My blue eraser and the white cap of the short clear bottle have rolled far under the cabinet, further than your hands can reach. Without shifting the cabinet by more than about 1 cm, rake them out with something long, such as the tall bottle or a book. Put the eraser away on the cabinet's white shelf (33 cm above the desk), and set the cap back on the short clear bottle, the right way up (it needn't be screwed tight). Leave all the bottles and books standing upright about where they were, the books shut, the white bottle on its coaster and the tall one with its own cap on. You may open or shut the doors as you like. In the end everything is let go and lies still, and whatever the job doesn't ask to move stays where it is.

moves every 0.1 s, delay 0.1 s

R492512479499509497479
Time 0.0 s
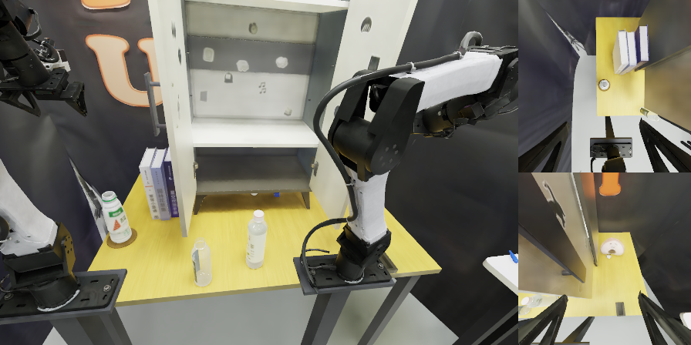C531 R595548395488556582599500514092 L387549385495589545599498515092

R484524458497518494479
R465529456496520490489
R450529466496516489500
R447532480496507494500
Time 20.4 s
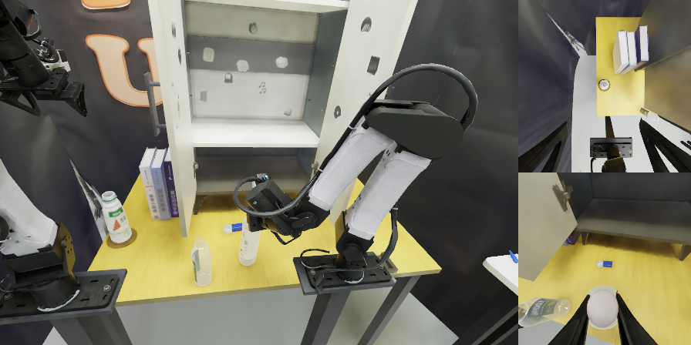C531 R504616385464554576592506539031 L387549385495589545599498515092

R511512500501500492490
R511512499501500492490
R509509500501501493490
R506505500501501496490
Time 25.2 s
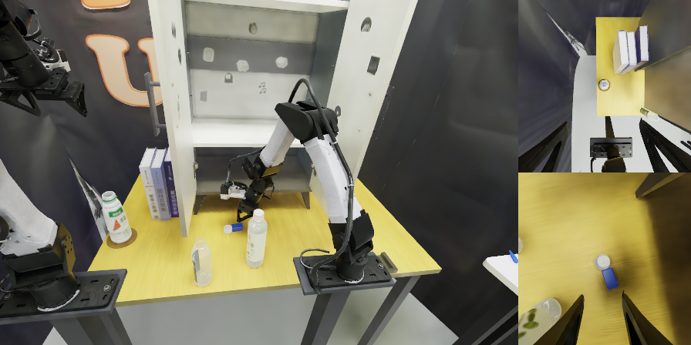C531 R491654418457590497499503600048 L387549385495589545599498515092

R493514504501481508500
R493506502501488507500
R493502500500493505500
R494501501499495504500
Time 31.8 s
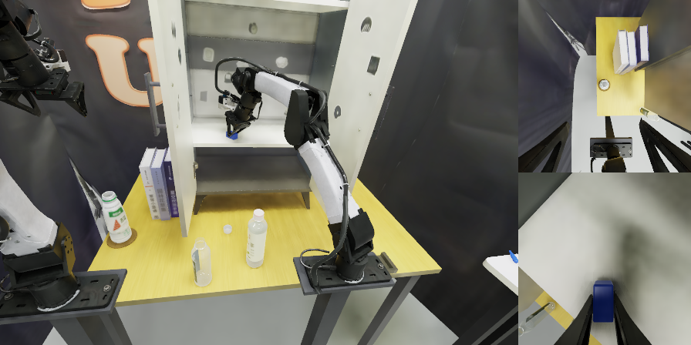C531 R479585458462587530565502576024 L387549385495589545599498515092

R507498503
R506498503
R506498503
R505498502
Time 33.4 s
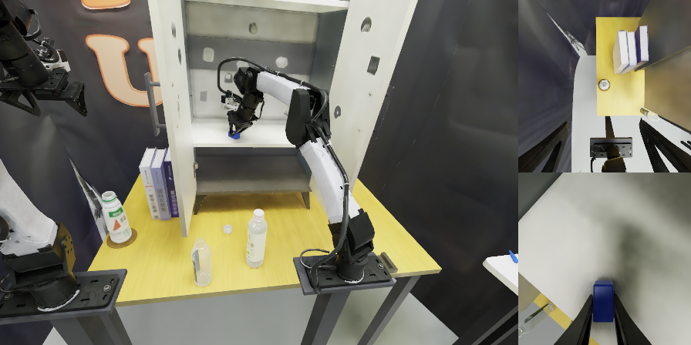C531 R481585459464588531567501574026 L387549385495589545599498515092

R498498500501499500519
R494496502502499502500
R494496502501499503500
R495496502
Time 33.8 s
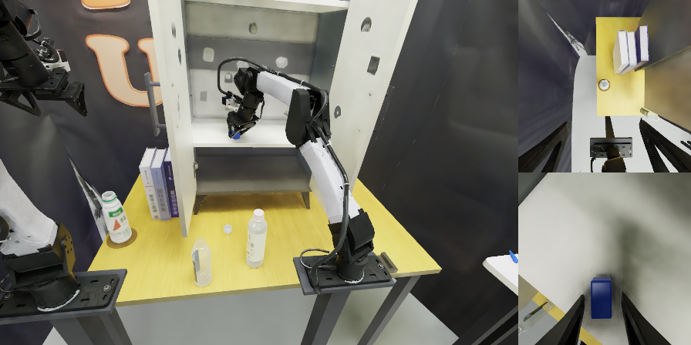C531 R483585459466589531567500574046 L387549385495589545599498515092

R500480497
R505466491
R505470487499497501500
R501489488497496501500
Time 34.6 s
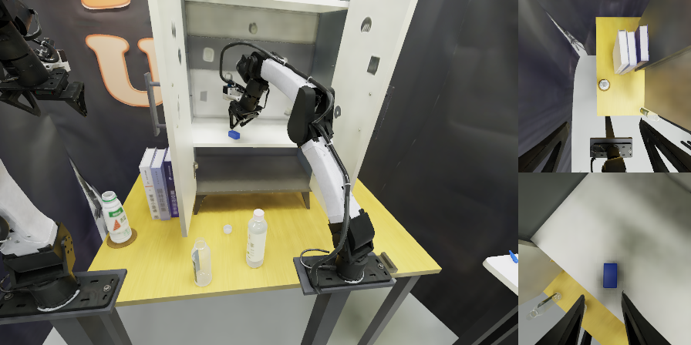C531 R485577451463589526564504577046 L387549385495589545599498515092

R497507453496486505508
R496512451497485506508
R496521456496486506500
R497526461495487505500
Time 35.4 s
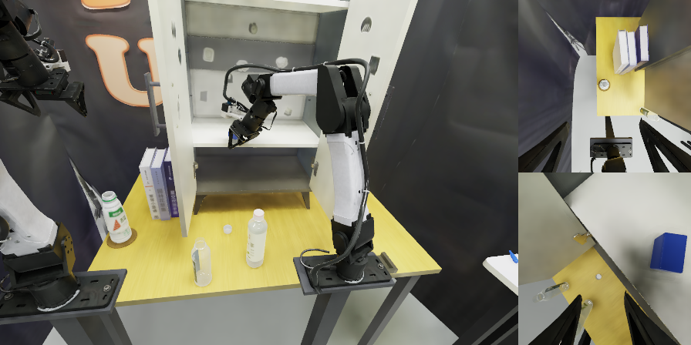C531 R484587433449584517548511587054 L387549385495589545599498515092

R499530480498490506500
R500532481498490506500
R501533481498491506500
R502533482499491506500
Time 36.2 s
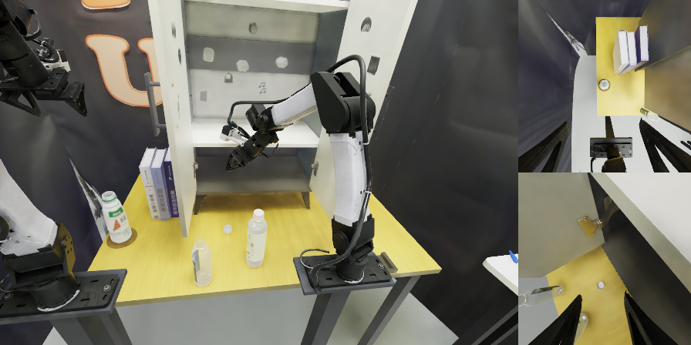C531 R481605429435574514534511593054 L387549385495589545599498515092

R506545483497492506500
R506550482496492505500
R508557479495491504500
R508558478496491505500
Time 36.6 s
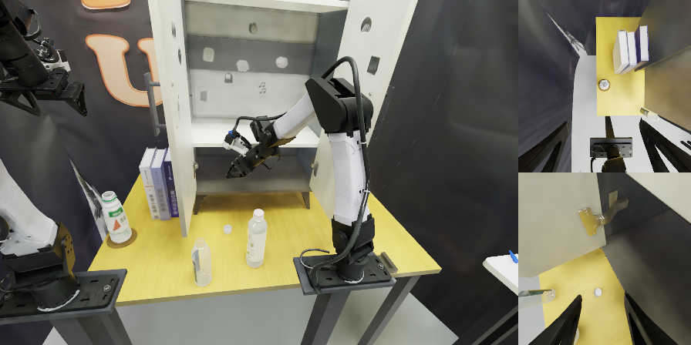C531 R481614429428567514527509596054 L387549385495589545599498515092

R509560477497491506500
R509562475497491506500
R510566472497491507500
R511568470497490508500
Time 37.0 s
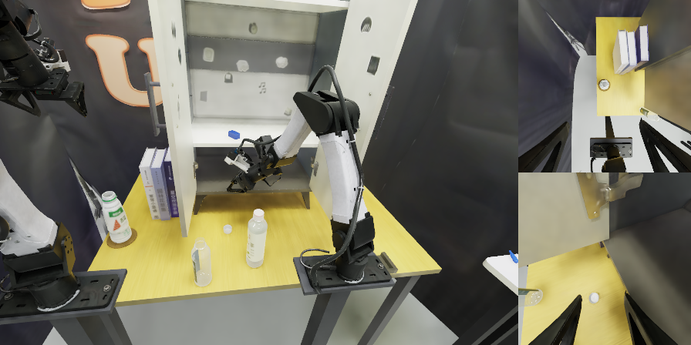C531 R481628428420559514520504598054 L387549385495589545599498515092

R513569467497490508500
R514567466497490508500
R513560466498491507500
R513554467497492506500
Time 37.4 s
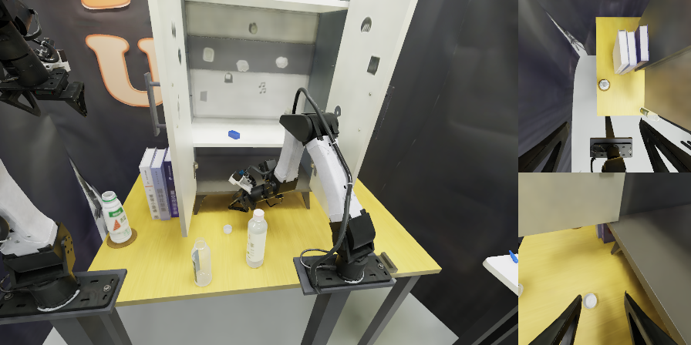C531 R483645425413548512513500599054 L387549385495589545599498515092

R512545469497493505500
R512539471497494504500
R510527476496495502500
R508518479495496500500
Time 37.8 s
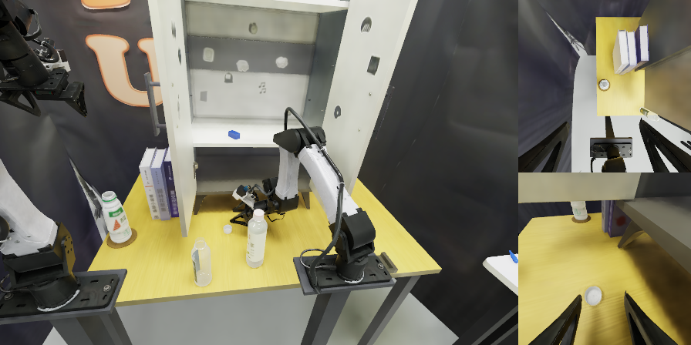C531 R484655420410543509509499600054 L387549385495589545599498515092

R506511484496497500500
R506510486496498500500
R507510486496498500500
R507511486496498499500
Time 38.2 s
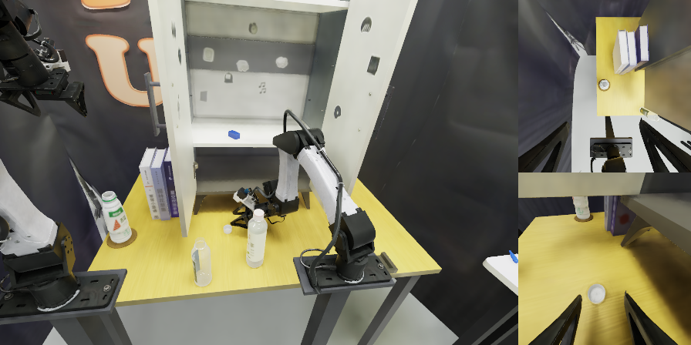C531 R484655420410543508508499600054 L387549385495589545599498515092

R506511487496498499500
R505508489497499499500
R503505492
R502502496
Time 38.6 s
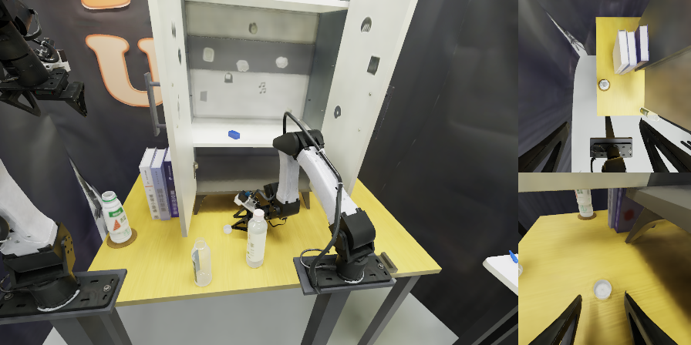C531 R486658416410543505507502600054 L387549385495589545599498515092

hold
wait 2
R493509501
R486518502
R482522504
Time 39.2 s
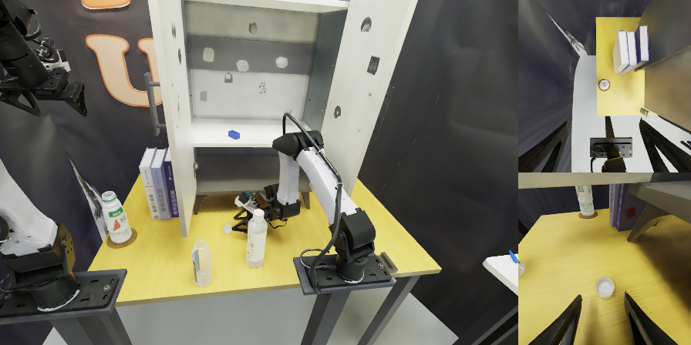C531 R486661416410543505507502600054 L387549385495589545599498515092

R479518506
R481511508
R484508509
R488504509
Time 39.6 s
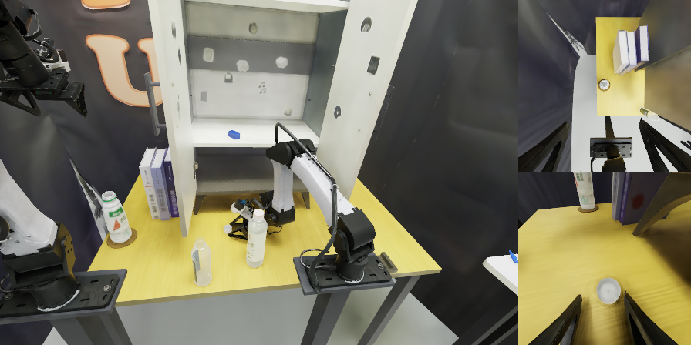C531 R482667415410544504506503600054 L387549385495589545599498515092

R490501508
R492498508
R492498508
R492498507
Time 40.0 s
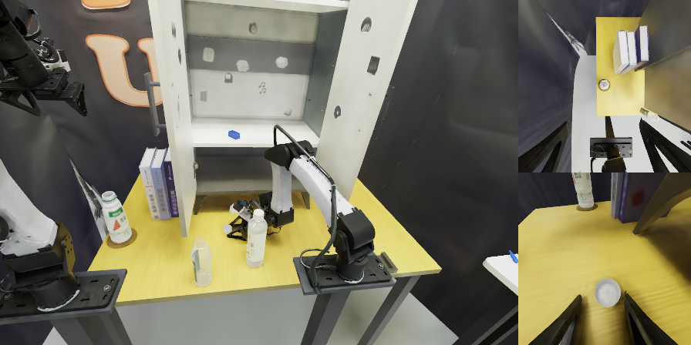C531 R481667416410544504506503600054 L387549385495589545599498515092

R494498505
R497500503
R499500502
hold
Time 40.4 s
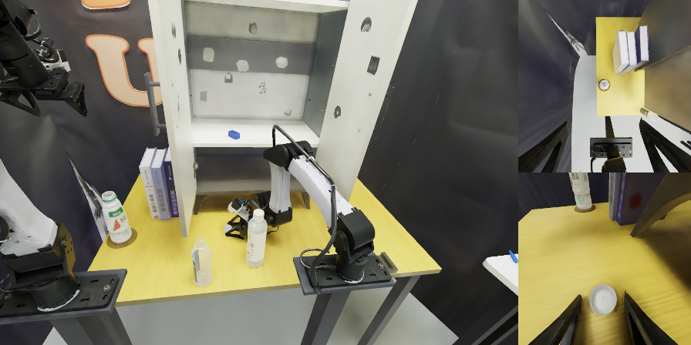C531 R480667417410544506507502600054 L387549385495589545599498515092

hold
hold
R500500499500499500460
R500500499500499500460
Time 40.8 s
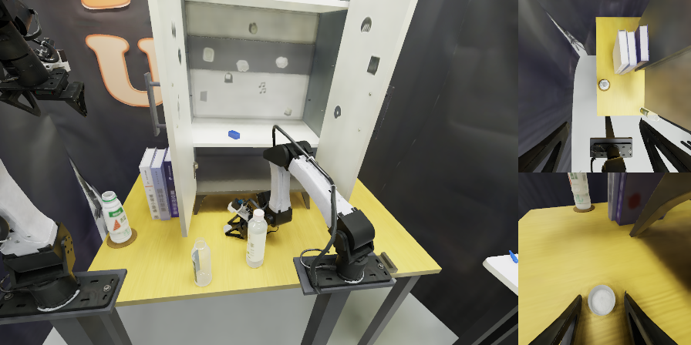C531 R480667418410544506508502600034 L387549385495589545599498515092

R500500500500499500468
R500500499500500500470
R500500499500500500470
R500500499500500500470
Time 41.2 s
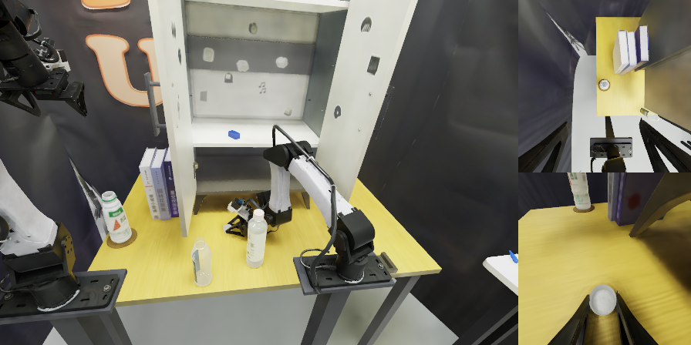C531 R480667418410544506508502600032 L387549385495589545599498515092

R500488498501499496490
R500475497502498491490
R501471498506496484490
R499472502513495481490
R500477507518493478490
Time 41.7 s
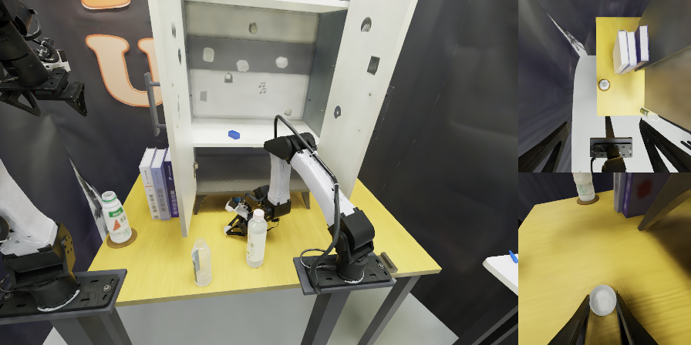C531 R481664414417555500505507600032 L387549385495589545599498515092

R503484506518492475490
R505488506518490472490
R504487510520489471490
R502484516522487471490
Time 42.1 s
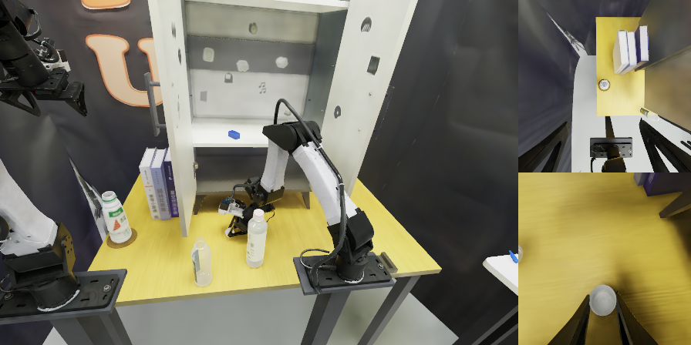C531 R484664408441581495494502600032 L387549385495589545599498515092

R503482517522486470490
R505483517521485468490
R507483517521484467490
R507483517521483467490
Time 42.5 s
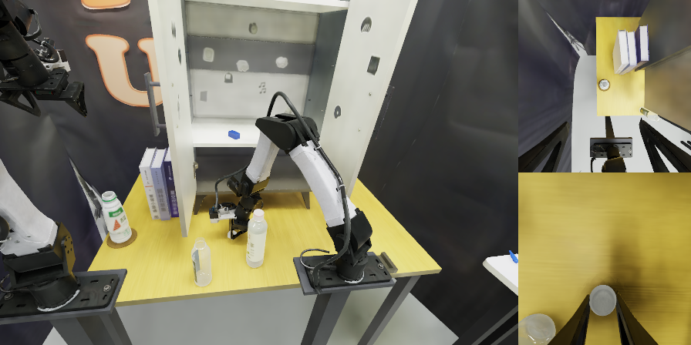C531 R486664406471595496478498597032 L387549385495589545599498515092

R509483516520483466490
R511487514519483465490
R514494512518483464490
R518505508516484465490
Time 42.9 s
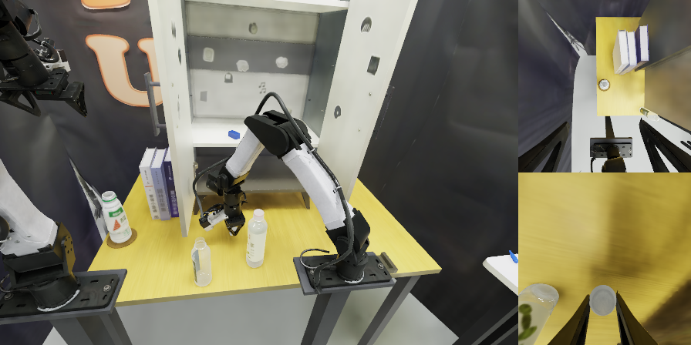C531 R488659406511599508456498590032 L387549385495589545599498515092

R518509508514485467490
R513509511511490479490
R507508513509494489490
R504504512506497495490
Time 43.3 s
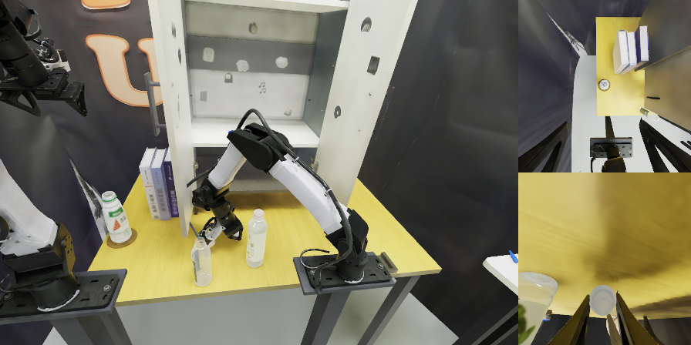C531 R492664405534592518446504584032 L387549385495589545599498515092

R501504511505498498490
R500504509504498499490
R501505507503499499490
R502503506
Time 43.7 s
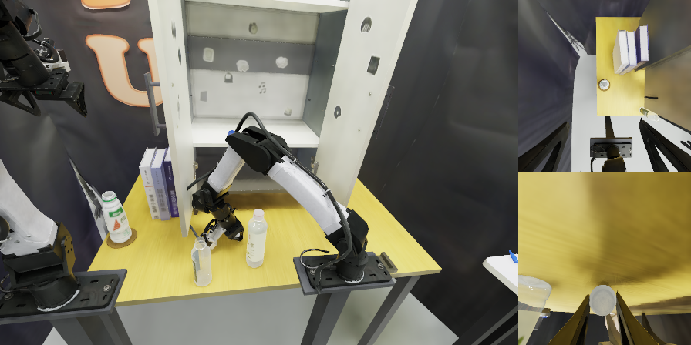C531 R493666406535591520445503584032 L387549385495589545599498515092

R501501506
R500499507
R500499507
R499499507
R499499507
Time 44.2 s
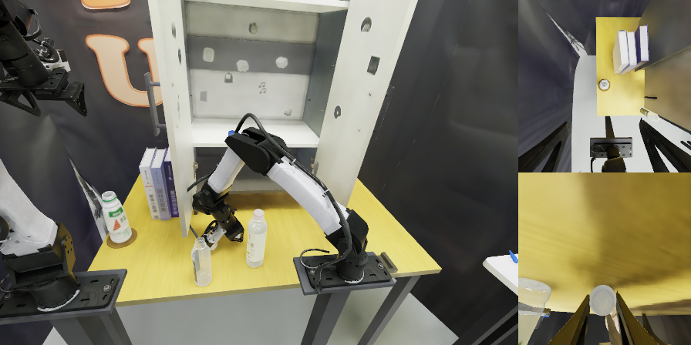C531 R493666406536591521445503584032 L387549385495589545599498515092

R500499506
R501499504
R501500502
hold
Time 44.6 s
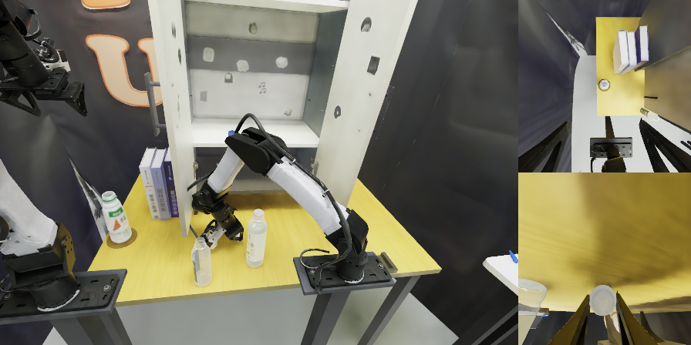C531 R493666407536590523444501583032 L387549385495589545599498515092

hold
hold
R500500500500500500526
R500500500500500500526
R500500500500500500521
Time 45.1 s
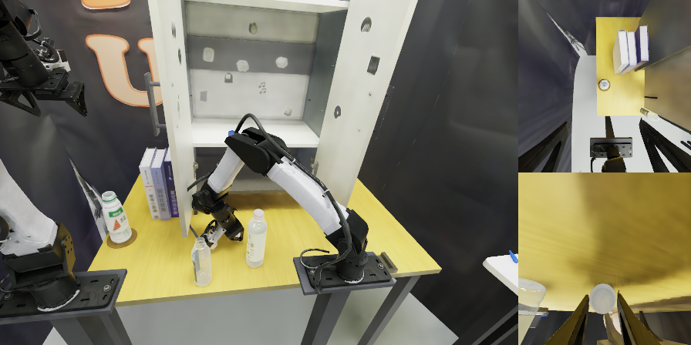C531 R493666407536590523444502583056 L387549385495589545599498515092

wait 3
R500490500
R500481500
R499472501
R498463501
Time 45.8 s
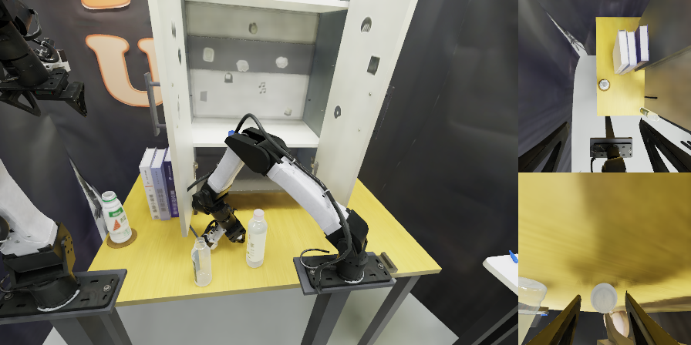C531 R494666407538590522444504583056 L387549385495589545599498515092

R494462502502506504500
R494467501503512506500
R496477498504524509500
R495482496505533512500
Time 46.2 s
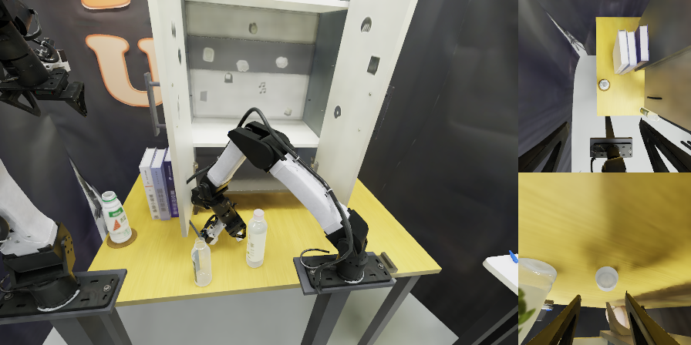C531 R494660406539590521448503585056 L387549385495589545599498515092

R493482495506546515500
R491481494506555516500
R489482493507562517500
R487482492507565517500
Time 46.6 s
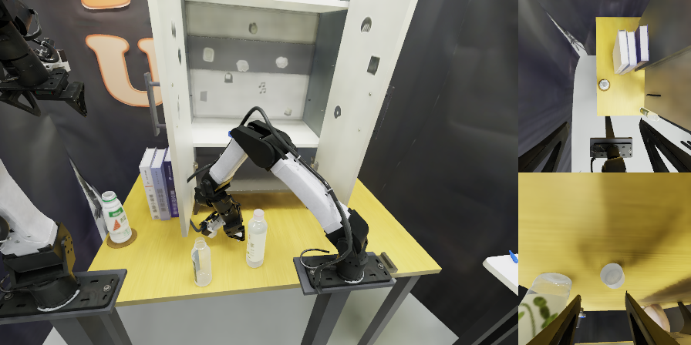C531 R495659404538592508493495600056 L387549385495589545599498515092

R486483490506567515500
R486482490504567514500
R486483490502568512500
R487483490501568511500
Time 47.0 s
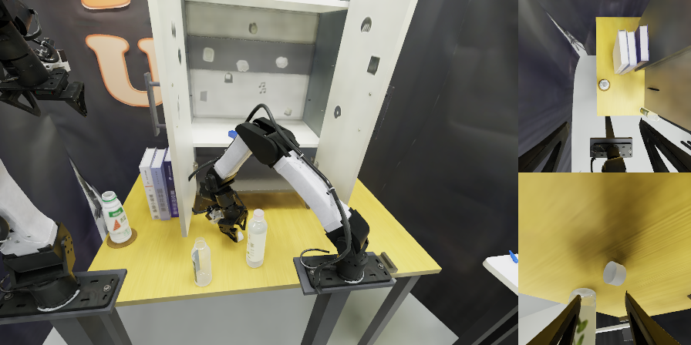C531 R493659402527596493553491585056 L387549385495589545599498515092

R488484490500569510500
R489484490498569508500
R490484493496569507500
R491484497495569507500
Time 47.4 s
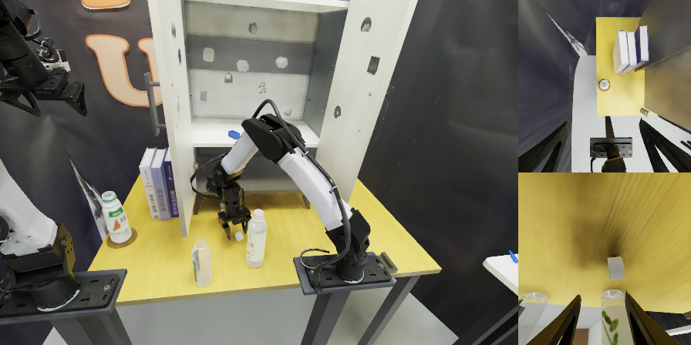C531 R491659400512598482593496535056 L387549385495589545599498515092

R495484503493568507500
R499484507491568506500
R504485512489567506500
R507486514488567506500
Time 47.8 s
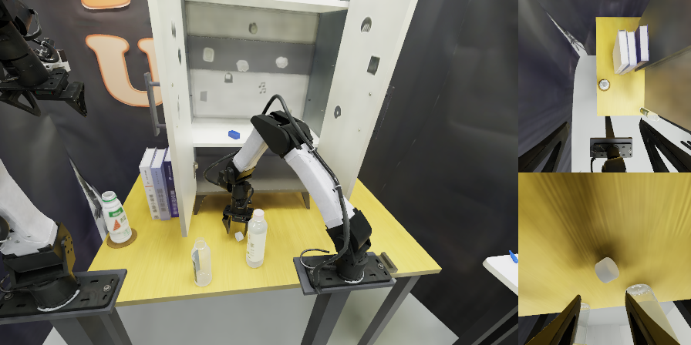C531 R491659404492597477596501471056 L387549385495589545599498515092

R509489513487563506500
R510491511486558506500
R505489504489540504500
R501486498491524503500
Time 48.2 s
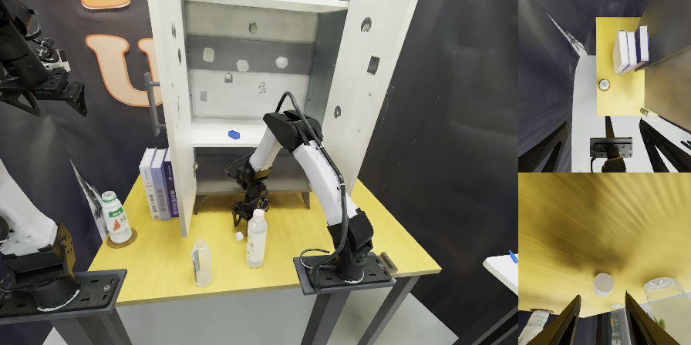C531 R496661409475594478564499424056 L387549385495589545599498515092

R496485497495512503500
R495485497498507503500
R496485498499505503500
R497486498499504503500
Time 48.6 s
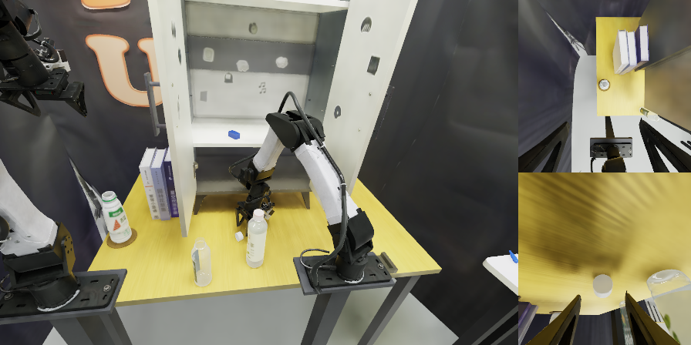C531 R495660409473594477558497418056 L387549385495589545599498515092

R497488499500502503500
R498493498
R500498498
hold
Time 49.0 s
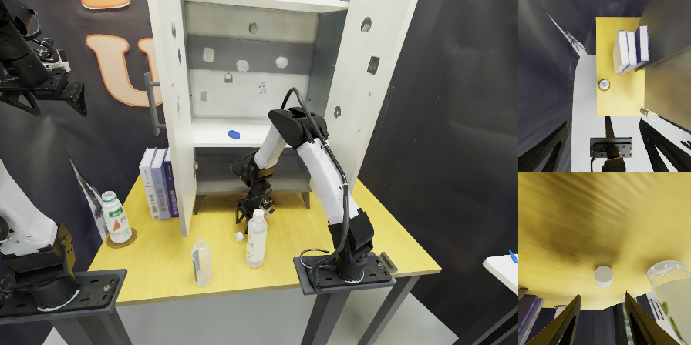C531 R494657409470593478556498417056 L387549385495589545599498515092

hold
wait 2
R498510500
R496520499
R497525497
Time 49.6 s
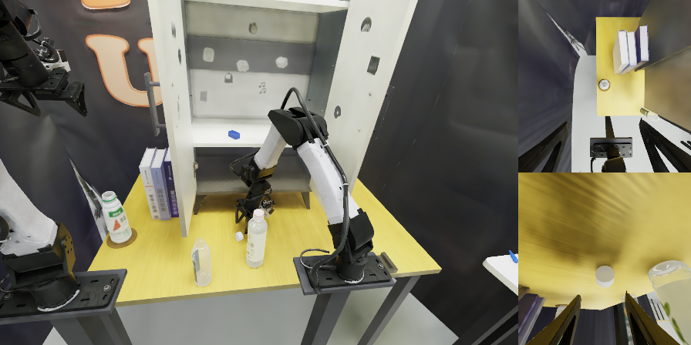C531 R493657411468593481556502417056 L387549385495589545599498515092

R500531492496500497500
R501531489496500496500
R498528493497500497500
R497520496
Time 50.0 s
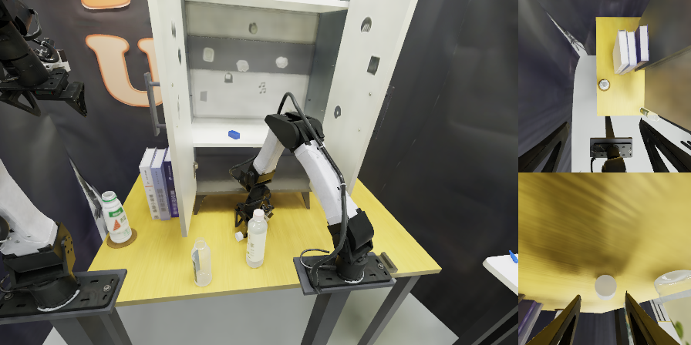C531 R493663409469593479556500417056 L387549385495589545599498515092

R499516497
R499513499
R499512500
R499512499
R499512500
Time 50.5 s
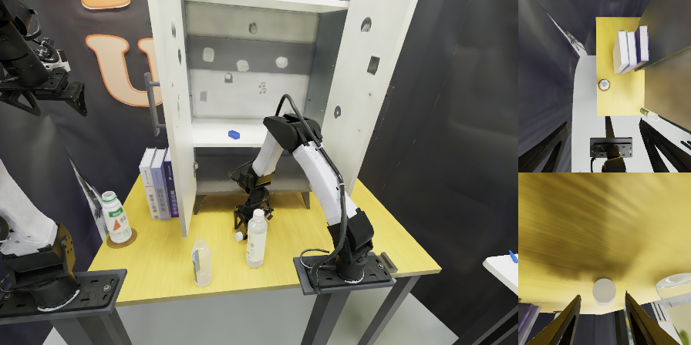C531 R493664409469593479555499417056 L387549385495589545599498515092

R500510499
R500506499
R500502500
hold
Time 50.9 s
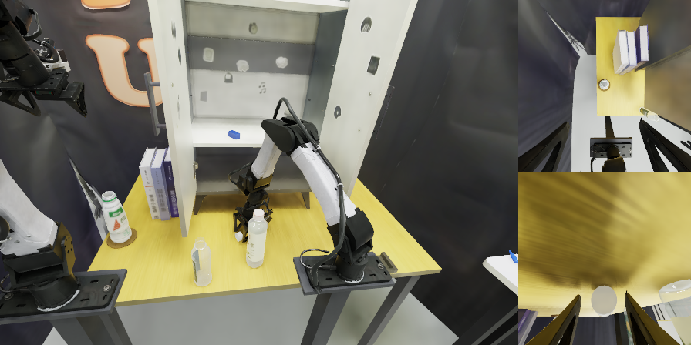C531 R493667408470593478556498417056 L387549385495589545599498515092

hold
hold
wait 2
R500500500500500500460
R500500500500500500460
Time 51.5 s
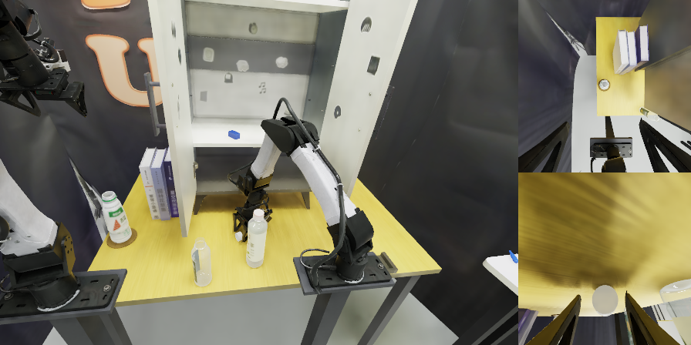C531 R493667408470593477556498417035 L387549385495589545599498515092

R500500500500500500466
R500500500500500500470
R500500500500500500470
R500500500500500500470
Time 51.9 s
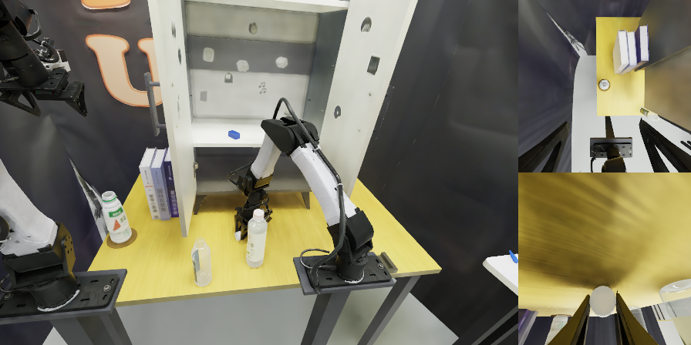C531 R493667408470593477556498417032 L387549385495589545599498515092

R495480499504496501490
R490460498508493501490
R478451495519484503490
R469447494528477505490
R468454490532472505490
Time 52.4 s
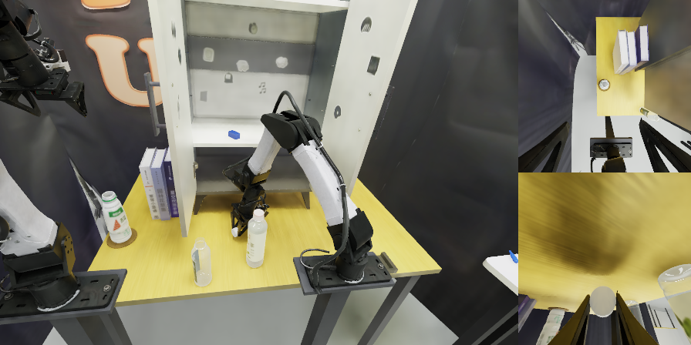C531 R485656407469594488565512425032 L387549385495589545599498515092

R474462485532472503490
R481464484533472502490
R484463483535472502490
R487460482536472502490
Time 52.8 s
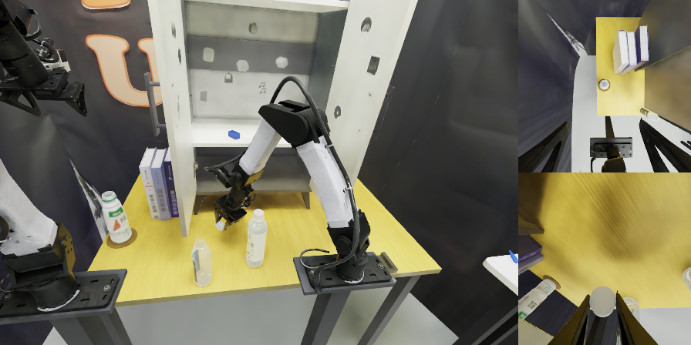C531 R474646400462592510581538456032 L387549385495589545599498515092

R490460481536472501490
R494461480537473501490
R496461480537473501490
R501462478538473500490
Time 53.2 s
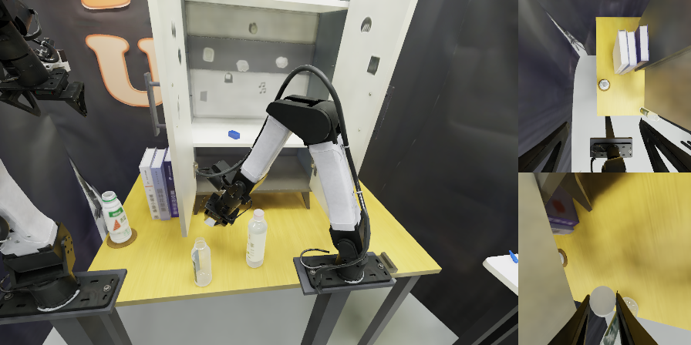C531 R467635392449581529584553498032 L387549385495589545599498515092

R503462477538473500490
R507465476538474500490
R511467475538474499490
R515474477535477498490
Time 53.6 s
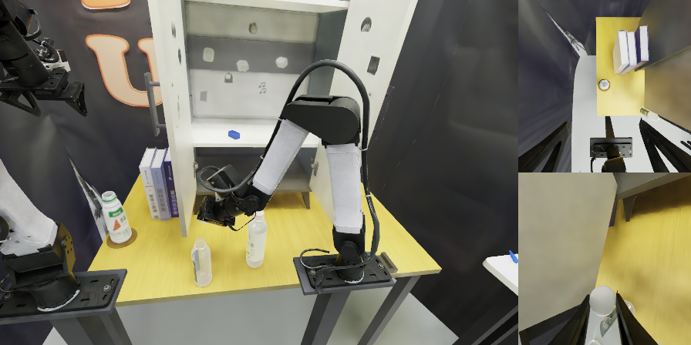C531 R466623384434563540575552541032 L387549385495589545599498515092

R516478478533478497490
R516483479530481497490
R516487479528482497490
R516491478525482496490
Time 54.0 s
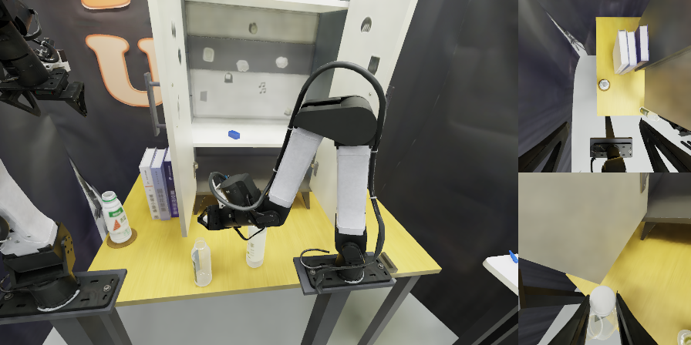C531 R468617376423549542562538569032 L387549385495589545599498515092

R517495477524483495490
R516497476523483495490
R515500475522483495490
R515506478520485494490
